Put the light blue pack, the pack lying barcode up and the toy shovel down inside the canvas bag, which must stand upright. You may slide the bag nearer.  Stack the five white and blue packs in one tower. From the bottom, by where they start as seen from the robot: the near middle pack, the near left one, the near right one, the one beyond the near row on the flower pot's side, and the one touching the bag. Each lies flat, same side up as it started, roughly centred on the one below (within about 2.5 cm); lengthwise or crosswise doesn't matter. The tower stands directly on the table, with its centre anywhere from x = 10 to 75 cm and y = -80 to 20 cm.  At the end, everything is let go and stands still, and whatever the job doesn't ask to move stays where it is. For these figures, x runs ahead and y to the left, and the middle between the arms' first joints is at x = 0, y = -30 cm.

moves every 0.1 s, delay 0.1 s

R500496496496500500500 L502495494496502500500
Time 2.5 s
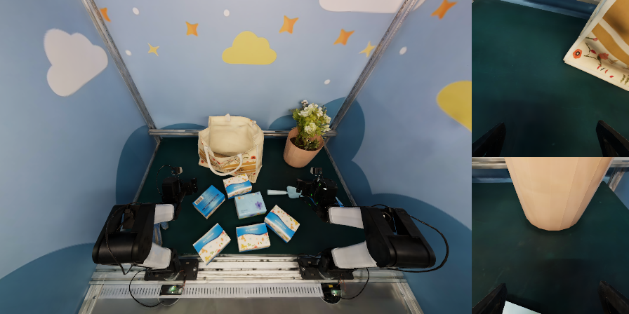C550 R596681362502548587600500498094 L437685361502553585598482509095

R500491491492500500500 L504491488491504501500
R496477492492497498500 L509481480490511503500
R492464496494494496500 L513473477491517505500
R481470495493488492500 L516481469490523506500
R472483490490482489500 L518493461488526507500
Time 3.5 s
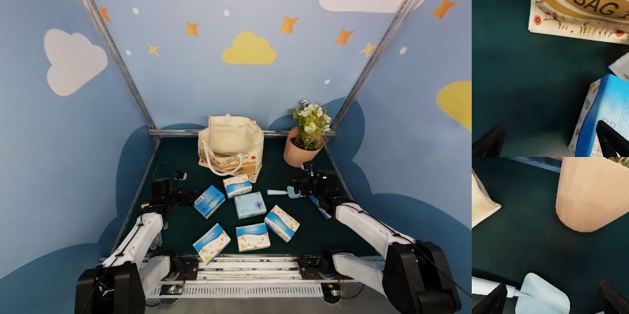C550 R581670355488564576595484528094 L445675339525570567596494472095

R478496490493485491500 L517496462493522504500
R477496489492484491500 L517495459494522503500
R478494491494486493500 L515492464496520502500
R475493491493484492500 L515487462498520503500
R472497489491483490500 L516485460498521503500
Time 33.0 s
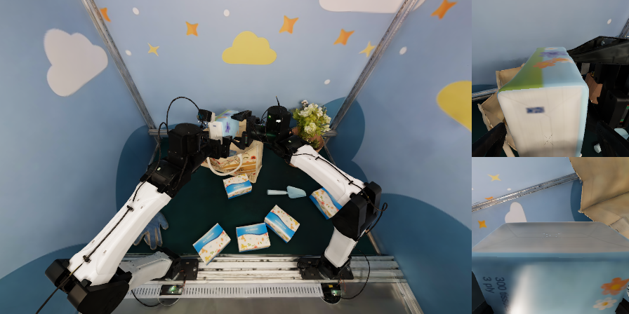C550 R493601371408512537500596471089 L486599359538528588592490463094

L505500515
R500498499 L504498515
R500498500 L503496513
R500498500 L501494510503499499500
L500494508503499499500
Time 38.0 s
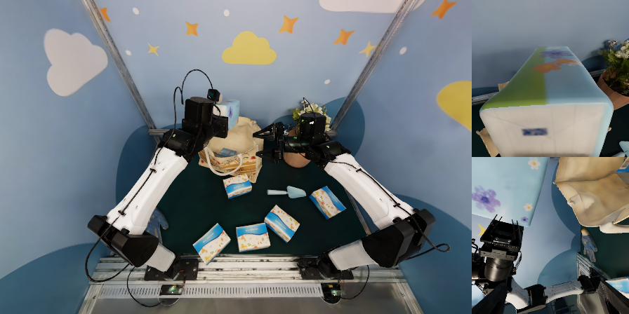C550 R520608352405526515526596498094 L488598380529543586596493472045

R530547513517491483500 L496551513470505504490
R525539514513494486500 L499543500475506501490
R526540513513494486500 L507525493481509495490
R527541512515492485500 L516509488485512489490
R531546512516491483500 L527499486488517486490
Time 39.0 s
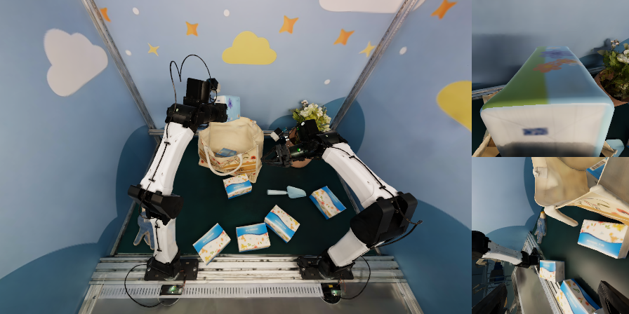C550 R532629349413549499543577547094 L490603395541552575591476467045

R534544508512490480500 L531557481479514503490
R538548509513488479500 L529553479480514503490
R540550509512487478500 L528554479480513504490
R542551507512486478500 L525556479479513504490
R543549507512485477500 L524555477480512505490
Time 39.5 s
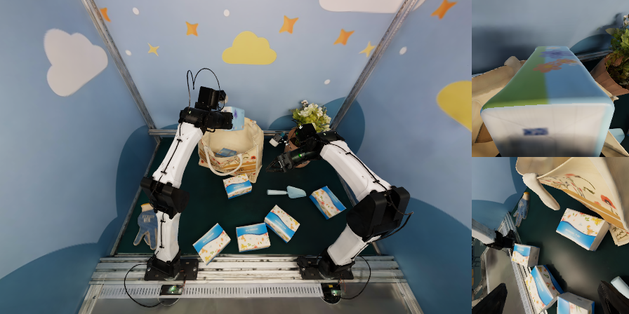C550 R538639348422563494543560568094 L494617398542562567591474467045

R544548507512484477500 L523553475480513505490
R545548507511484477500 L522552473480513505490
R546548507511484477500 L521554473480512506490
R547547506511484477500 L520555472479512506490
R548548505509484477500 L519555471479512506490
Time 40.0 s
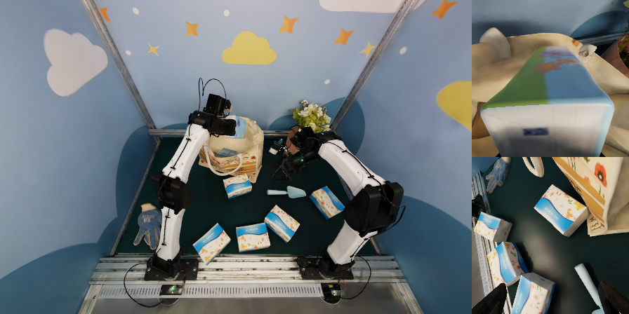C550 R547650350439579494533532589094 L498632399540571558591475467045

R549550504508484477500 L517554470480512506490
R549549505508483477500 L516553469480511506490
R549549505509483476500 L515553468479511507490
R549548504508483476500 L515558467478511507490
R548546503508484477500 L514561466477511508490
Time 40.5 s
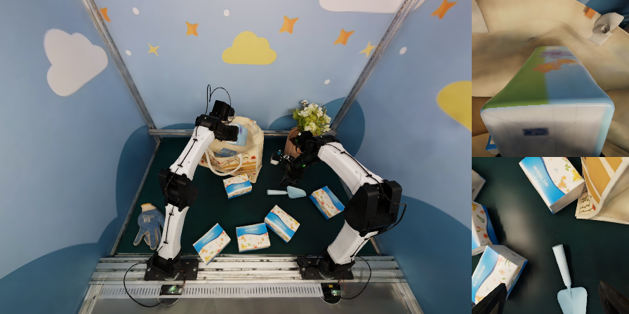C550 R556660350454589496517514598094 L500642399539577551591477466045

R547543503508484478500 L512558464478510508490
R546540503508485478500 L510554463478510508490
R540529503505490482500 L509544464480510506490
R536526503504494485500 L509541463481509505490
R532524501503496487500 L508536464482509505490
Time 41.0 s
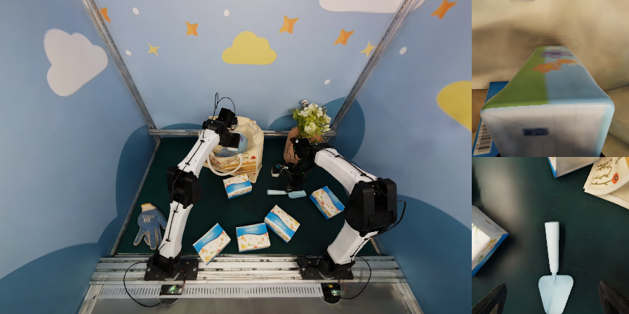C550 R562671351469595499499501600094 L501655398535583543592479466045

R530526498501497488500 L509532464483509504490
R528524498500498488500 L509530464483509504490
R526519499500500490500 L509531464483509504490
R525515498498502491500 L509533464482509504490
R525512497497503492500 L509534463482509504490
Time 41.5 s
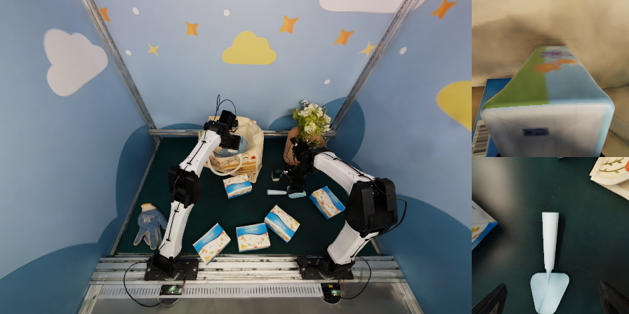C550 R565676351474597501493497600094 L501657398533584542592480466045

R524509496496503492500 L509536463481509504490
R523509494495503493500 L509538462481509504490
R523509494495504493500 L509538462480509504490
R523509494495504493500 L508537462481509504490
R522509494495504493500 L508536462481509504490
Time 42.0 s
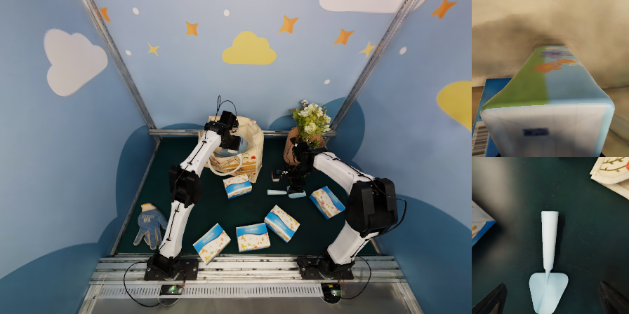C550 R565676351474597501493497600094 L501658398533585542592481466045

R522509494495504493500 L508535461481509504490
R523509494495504493500 L508535461480509504490
R520509494495503493500 L508535461480509504490
R515508494496502495500 L507534461481508504490
R508507494497501497500 L506533460481508504490
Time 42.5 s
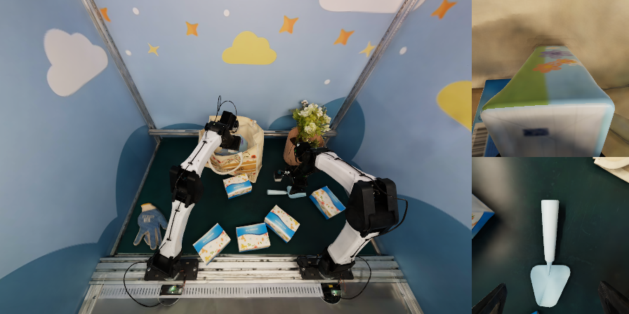C550 R570677350479598500496499600094 L502659399533584542592481465045

R503506496497500499500 L506531461481507504490
R501504498 L504528459481507504490
R500502501 L504527459480507504490
R499502501 L504527459481506504490
R499502501 L503526460481506504490
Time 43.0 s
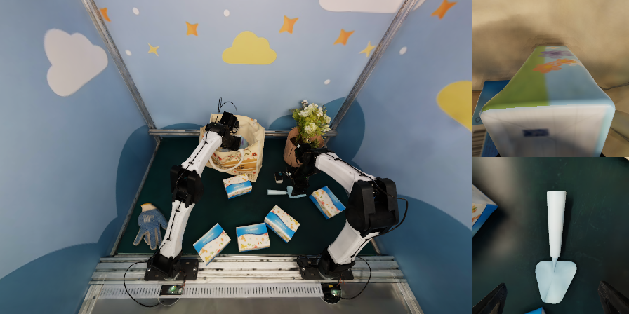C550 R570678349480598498496501600094 L502660400533584542592482464045

L503526460481506504490
R499500502 L503525460481506504490
R499499502 L503525460481506504490
R499499502 L503525460481506504490
R499498502 L503525460481506504490
R499498502 L503525460481506504490
R498498502 L503525460481506504490
R498498502 L503525460481505504490
R499498502 L503525460481505503490
R499498501 L503525461481505503490
L503524461481505503490
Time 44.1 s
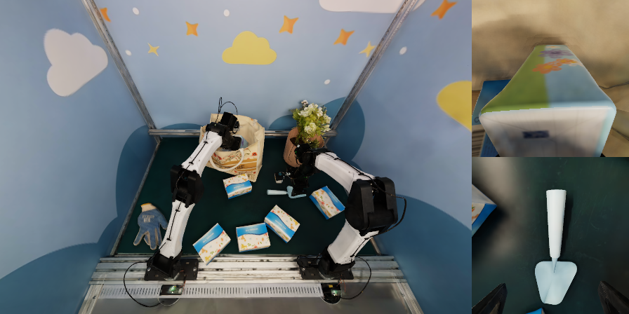C550 R571678350480598498496501600094 L502660400533584542591482464045

R500500500 L500500500500500500490
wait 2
L500502497
L500502497
L500502497
L500501497
L500501497
L500501497
L501502488495503499490
L501504481492505499490
L502505478490506498490
L502504474489507498490
L503504471487508497490
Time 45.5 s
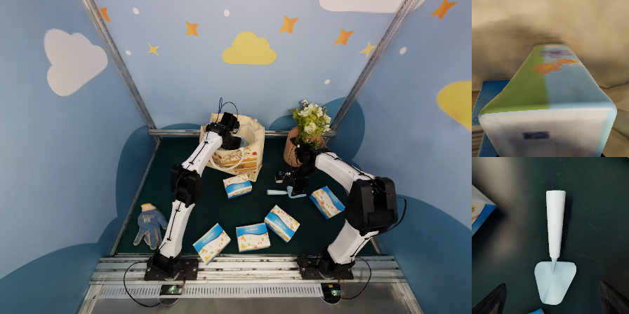C550 R570678350480598498496501600094 L502660400534584542591482463045

L503505468486508497490
L504505467485508497490
L504506465485509497490
L504506462484509497490
L504507462483509497490
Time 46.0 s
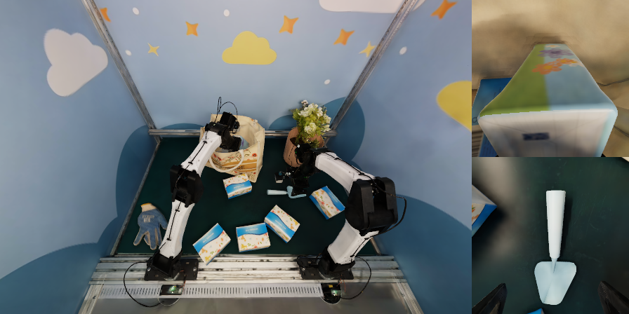C550 R570678350480598498496501600094 L502660398536585539590480461045

L504507462483508497490
L504507463484508498490
L503507467485506498490
L503506468486506498490
L503506468486506498490
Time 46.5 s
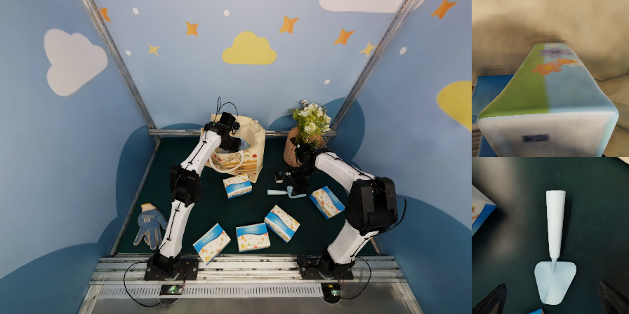C550 R570678350480598498496501600094 L502660396538585536589478459045

L503506469486505498490
L502506470486505499490
L502506470486505499490
L502506471487505499490
L501506476489503499490
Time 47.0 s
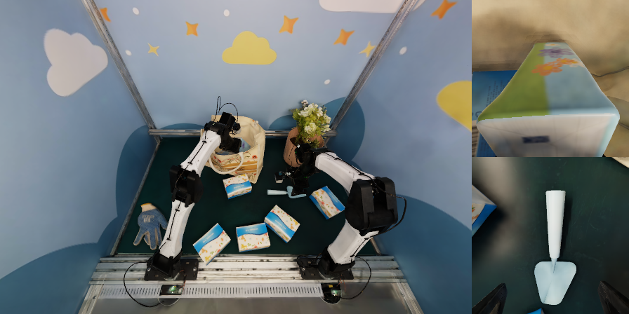C550 R570678350480598498496501600094 L504662389541588523586472457046

L497499496
L487486516507494501490
L484481524511492501490
L485481524510493500490
L488482521510493501490
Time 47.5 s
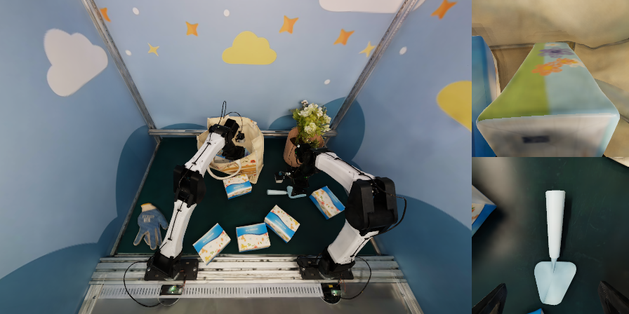C550 R570678350480598498496501600094 L505666385542590515584468457046

L493483515508495501490
L499484508507498500490
L502484504505499499490
L503487502504500499490
L503491500
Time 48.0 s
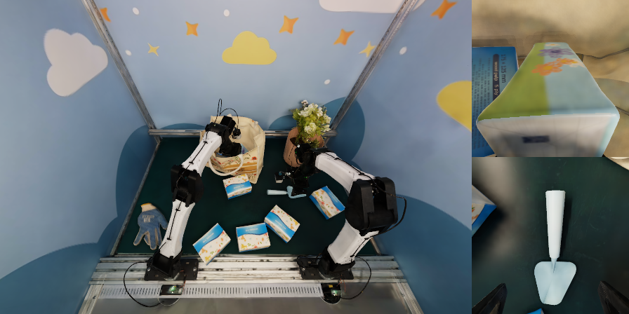C550 R570678350480598498496501600094 L503663388540589521586471459046

L503495500
L503498499
hold
hold
hold
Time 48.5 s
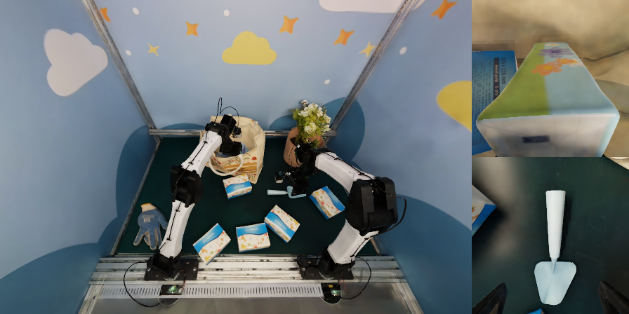C550 R570678350480598498496501600094 L504662388540589522586472458046

hold
R498511507502503500491 L499500500500500500524
R496523513504506500491 L499500500499500500524
R495531511503505500482 L500501499499500500521
R493535509502503499482 L499503499
R493533507501502499483 L498508497
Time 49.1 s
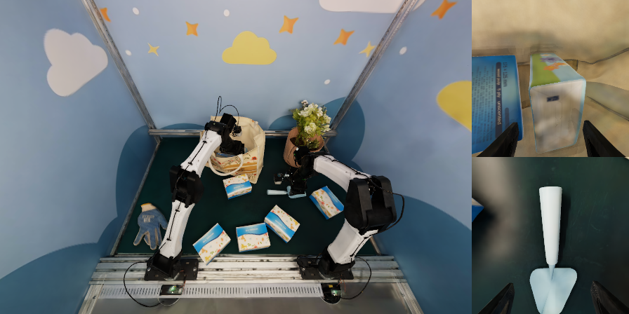C550 R570688351479598500499500600068 L504660389541588524586472457068

R492530506501501499491 L498508497
R492526505501501499491 L497494501501497500500
R493525503501501499494 L496479506505493498500
R495517501500501499500 L495464508509491497500
R496511500 L494452510513491496500
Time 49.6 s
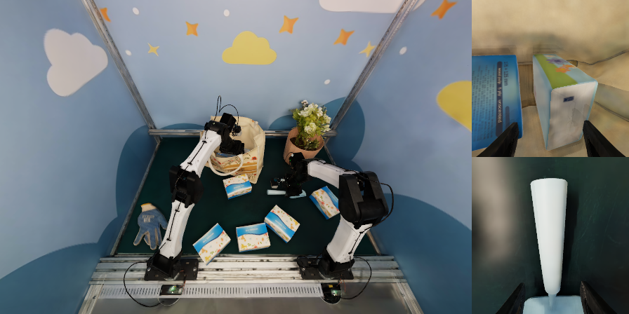C550 R568696351479598499499501600057 L504657389541587527587471460068

R497505501 L495460510511493497500
R498504500499501499491 L495463509511494496500
R498503499499501499491 L496465508510495496500
R498503500499501499482 L496474507508497496500
R498503499499501499482 L495466506509497495500
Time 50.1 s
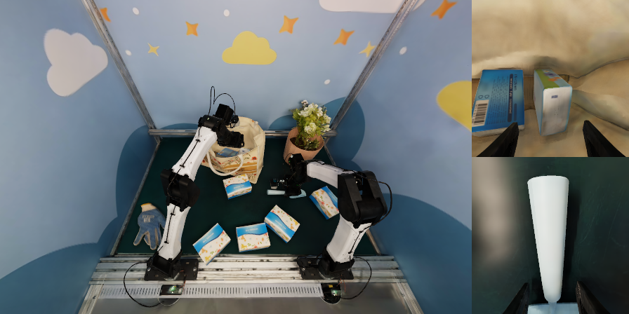C550 R568697351479598500499500600038 L503641390544580540587471461068

R498503499499500499482 L493459507511496494500
R498503500499500499482 L493466507509497495500
R499503500499500499482 L491460507511496495500
R500501501500500499486 L490455506512496494500
R500501501500500499487 L492462505510497495500
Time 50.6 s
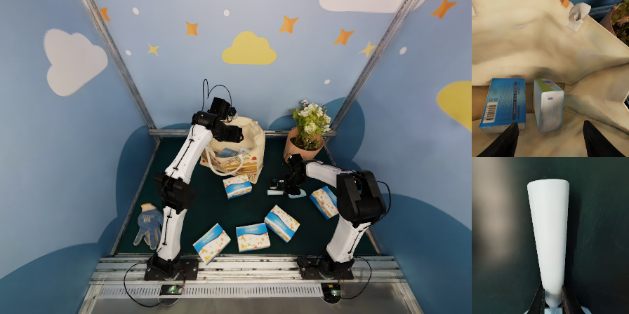C550 R568697351480598499500501600018 L501629390546574548587471461068

R500501501500500499492 L490456505512496494500
R500501501500500499492 L489452505514496494500
R500501501500500499492 L489458505512496495500
R501489497498500499490 L488461501513496496500
R501477493497500499490 L488465498513496497500
